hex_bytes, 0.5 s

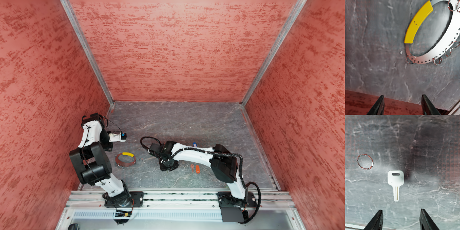R -14 842 280, -2 100 0, 97 2 24, 42. L -371 783 385, 0 100 -1, 29 -1 -96, 45. Camera 895, 1 78 63, 100 -1 0

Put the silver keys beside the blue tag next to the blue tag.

7C679C86B7F97ED80388C800800800800800800841
